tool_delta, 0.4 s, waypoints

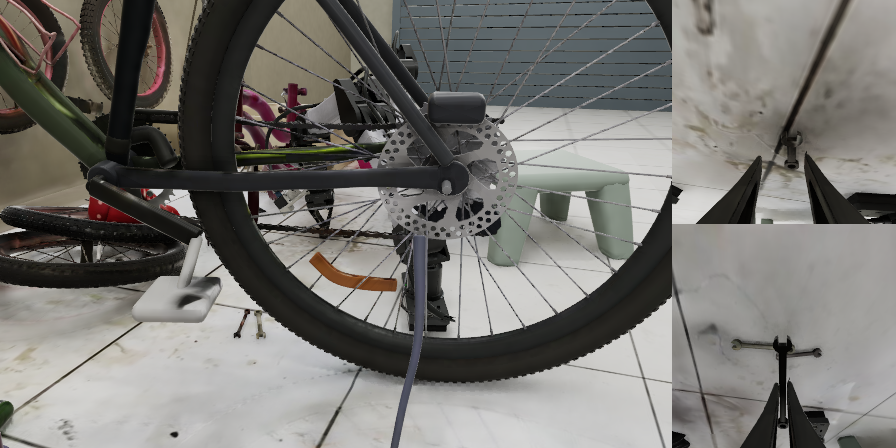R 136 399 1830, 1 100 -4, 100 -2 -8, 7. L -27 435 1298, 15 99 -4, 4 4 100, 42. Camera 470, 0 32 95, 100 0 0

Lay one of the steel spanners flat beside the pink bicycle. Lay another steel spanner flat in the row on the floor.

R383462391509520473493 L525385475494504466501
